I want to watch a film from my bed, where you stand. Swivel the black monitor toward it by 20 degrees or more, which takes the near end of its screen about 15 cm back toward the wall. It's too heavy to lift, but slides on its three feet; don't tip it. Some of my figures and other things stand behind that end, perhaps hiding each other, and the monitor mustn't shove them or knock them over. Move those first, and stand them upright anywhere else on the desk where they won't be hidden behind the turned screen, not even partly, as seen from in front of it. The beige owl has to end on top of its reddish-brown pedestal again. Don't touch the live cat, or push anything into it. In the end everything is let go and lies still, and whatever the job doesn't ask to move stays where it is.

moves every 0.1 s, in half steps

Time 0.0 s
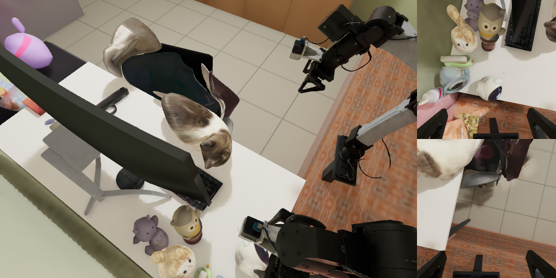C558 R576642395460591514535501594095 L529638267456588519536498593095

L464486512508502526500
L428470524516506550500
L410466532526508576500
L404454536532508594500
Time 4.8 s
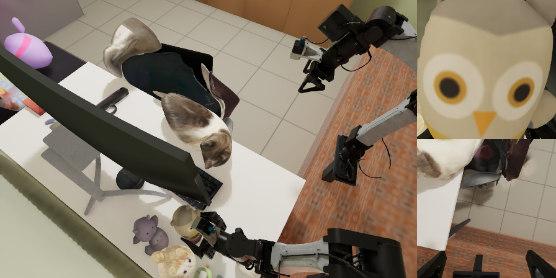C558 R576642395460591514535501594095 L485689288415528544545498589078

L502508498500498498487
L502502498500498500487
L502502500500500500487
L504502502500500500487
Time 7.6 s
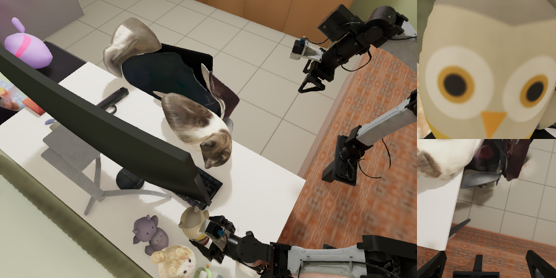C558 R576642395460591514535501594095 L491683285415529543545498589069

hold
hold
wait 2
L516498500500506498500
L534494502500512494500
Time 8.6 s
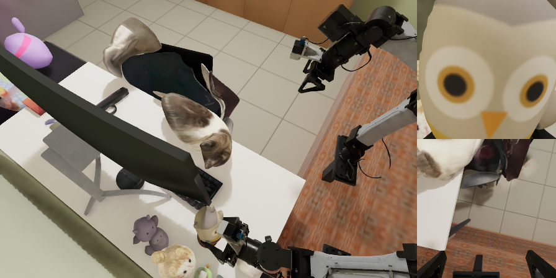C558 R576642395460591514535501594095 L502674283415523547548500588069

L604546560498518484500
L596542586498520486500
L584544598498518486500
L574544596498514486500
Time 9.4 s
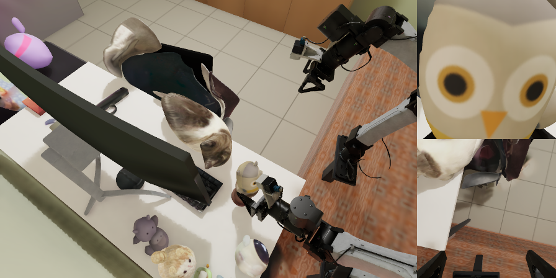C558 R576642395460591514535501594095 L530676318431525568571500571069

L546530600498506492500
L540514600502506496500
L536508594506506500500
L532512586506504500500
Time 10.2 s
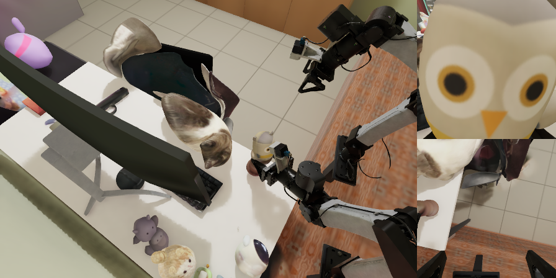C558 R576642395460591514535501594095 L544682346443525578580499559069

L506558516496498496500
L502562504494496494500
L500542498496496496500
L500530496
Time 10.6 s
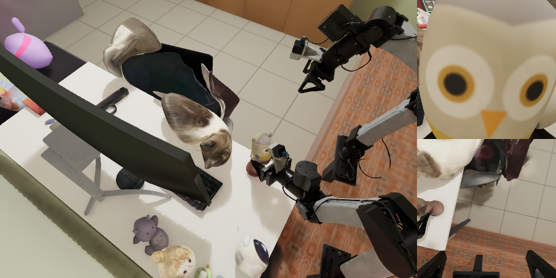C558 R576642395460591514535501594095 L544687348443527577580500560069

L502524496
L502526494
L502530494496498494500
L502532494494498494500
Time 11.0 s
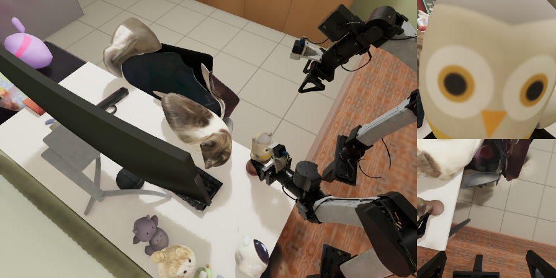C558 R576642395460591514535501594095 L544687348442526578580499560069

L504532492494498494517
L504522492494500496517
L504518492496500496512
L504534490488500494500
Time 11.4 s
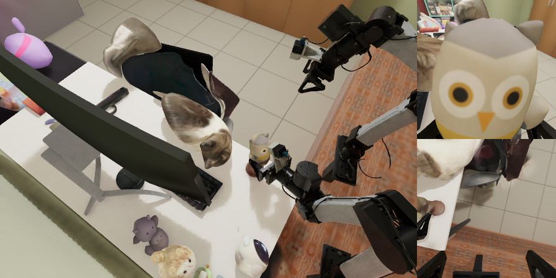C558 R576642395460591514535501594095 L544686349442522578580497560085

L504538488486500494500
L504536488486500494500
L504534490488500496500
L502526494490500496500
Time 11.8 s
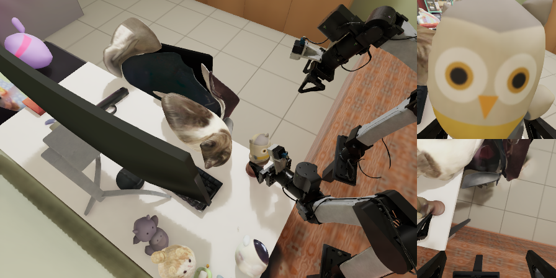C558 R576642395460591514535501594095 L544689348442526577580498560085

L500516496494500498500
L500508498
hold
hold
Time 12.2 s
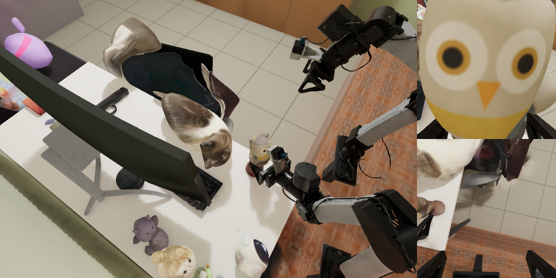C558 R576642395460591514535501594095 L545690347442529577580499560085

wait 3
L510508480492498498500
L520516462482496494500
L536498434480498492500
L548468420486500492500
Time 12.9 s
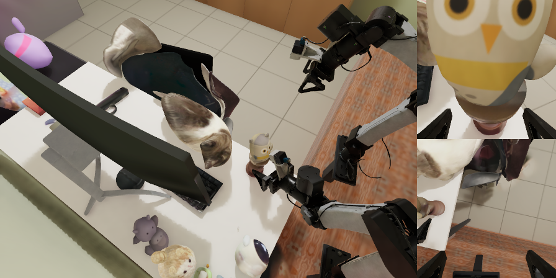C558 R576642395460591514535501594095 L548692341443536574579502561085

L520448396494492492500
L490450380496484492500
L454468372494476490500
L432486368492472486500
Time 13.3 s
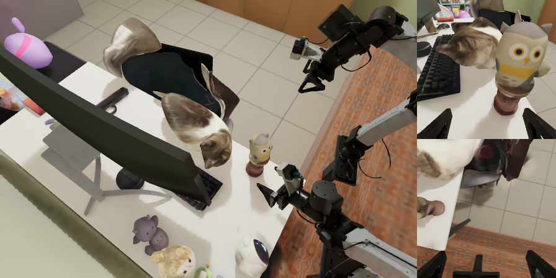C558 R576642395460591514535501594095 L545679323435533568572499569085

L422496374490472486494
L422498378490474486494
L416488388492476488487
L408468396494476492487
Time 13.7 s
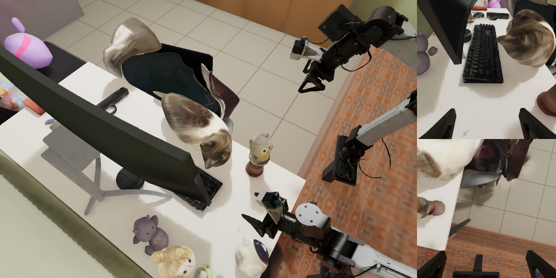C558 R576642395460591514535501594095 L529680300424541550554497584072

L398450408496480496487
L390444414498484498492
L388450412498486498495
L386450412498488498500
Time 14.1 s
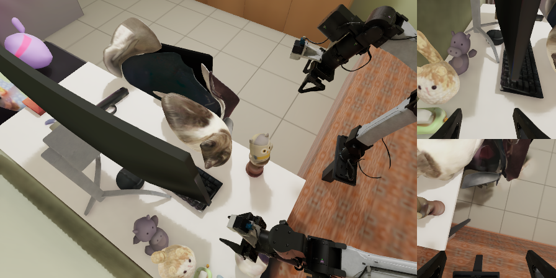C558 R576642395460591514535501594095 L512675284418545536539497592061

L384446412498488502500
L380442412498488504500
L386450424498492506500
L394460436498494506500
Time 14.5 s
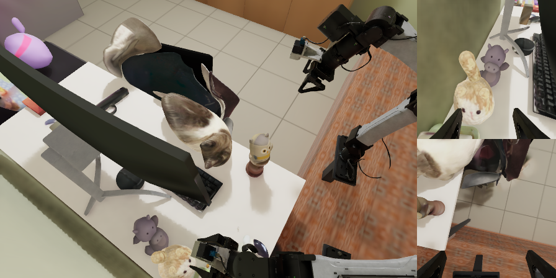C558 R576642395460591514535501594095 L490671266415547525526497596061

L420476460
L440488478498502504500
L466484492500504504500
L478472498500504508500
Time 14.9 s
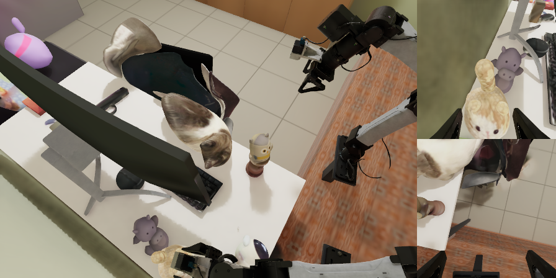C558 R576642395460591514535501594095 L482674262416550523525497597061

L486464500500504510500
L488464500500504510500
L488464498500504510500
L488464498500504510500
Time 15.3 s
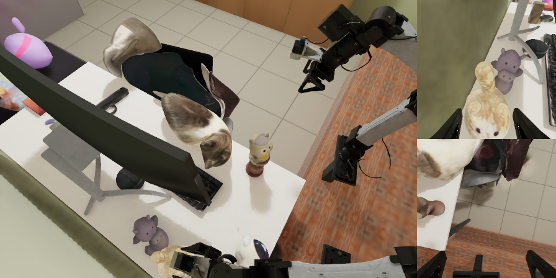C558 R576642395460591514535501594095 L481672262416549523525497597061

L490470498500504508500
L496482500500502506500
L500492502
L500494502
